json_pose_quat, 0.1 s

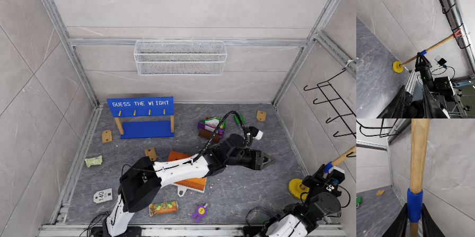R 187 -503 221, 79 -60 11, -61 -79 4, 22. L 209 -274 259, 5 -97 -22, -59 -21 78, 31. Camera -121 65 891, 64 -1 -77, -1 -100 1
{"right": {"position": [0.187, -0.503, 0.221], "rotation": [0.253, 0.635, -0.200, 0.702], "gripper": 0.022}, "left": {"position": [0.209, -0.274, 0.259], "rotation": [0.587, 0.748, -0.228, 0.211], "gripper": 0.031}}

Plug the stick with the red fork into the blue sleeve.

{"right": {"position": [0.188, -0.505, 0.212], "rotation": [0.239, 0.649, -0.214, 0.689], "gripper": 0.000}, "left": {"rotation": [0.586, 0.749, -0.228, 0.210]}}
